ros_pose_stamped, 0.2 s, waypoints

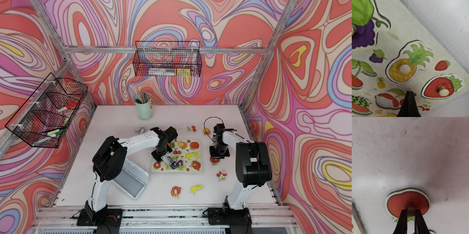R 293 -292 23, -1 0 -100, 0 -100 0, 12. L 288 21 31, 2 -1 -100, -64 77 -2, 0. Camera -127 -48 895, 65 -1 -76, -1 -100 0
right_pose: {position: {x: 0.2932, y: -0.2916, z: 0.0229}, orientation: {x: -1.000, y: 0.001, z: 0.005, w: 0.002}}
right_gripper: {position: 0.0119}
left_pose: {position: {x: 0.2884, y: 0.0211, z: 0.0310}, orientation: {x: -0.339, y: 0.941, z: -0.009, w: 0.005}}
left_gripper: {position: 0.0000}

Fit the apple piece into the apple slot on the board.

right_pose: {position: {x: 0.2907, y: -0.2850, z: 0.0502}, orientation: {x: -1.000, y: 0.010, z: 0.019, w: 0.002}}
right_gripper: {position: 0.0000}
left_pose: {position: {x: 0.2837, y: 0.0249, z: 0.0199}, orientation: {x: -0.347, y: 0.938, z: 0.002, w: 0.000}}
